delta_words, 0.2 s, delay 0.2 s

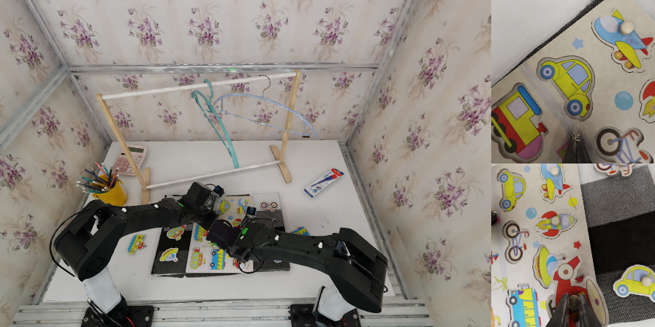R 2 794 337, 2 88 48, 98 8 -18, 12. L -116 845 462, 34 85 41, 78 -1 -63, 0. Camera 875, 0 76 65, 100 -1 0

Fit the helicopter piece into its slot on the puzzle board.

R left 5 down 11 near 17 tipaway 1 cw 13 tipright 1 close 12 L left 10 down 11 near 7 tipnear 2 tipleft 2
